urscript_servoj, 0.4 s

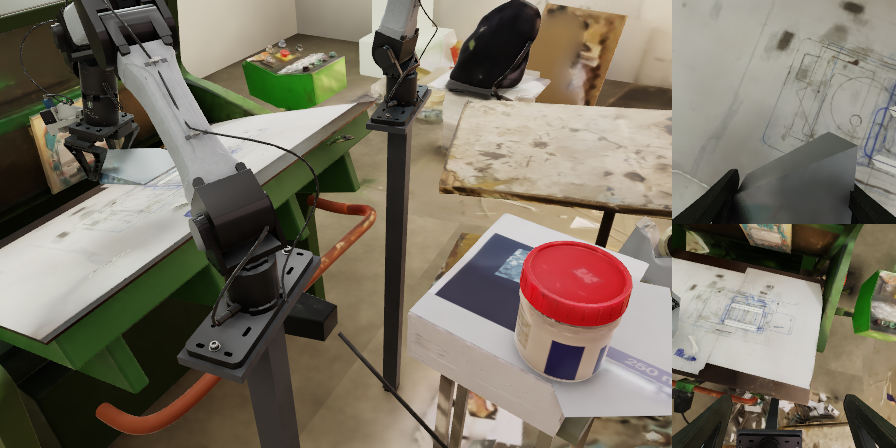R joints -12 77 98 -83 -5 -12, 279 -352 416, 48 0 -88, 2 -100 1, 92. L joints -32 145 121 -62 -10 -40, 446 72 100, 17 11 -98, 15 -98 -9, 77. Camera -283 706 559, 33 -75 -58, -93 -37 -4
servoj([-0.2069, 1.3492, 1.7111, -1.4489, -0.0943, -0.2087]) # right
rq_move(0) # right
servoj([-0.5517, 2.5226, 2.1139, -1.0771, -0.1819, -0.6897]) # left
rq_move(43) # left

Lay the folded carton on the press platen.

servoj([-0.4644, 2.6459, 2.2028, -1.1149, -0.2286, -0.7366]) # left
rq_move(95) # left
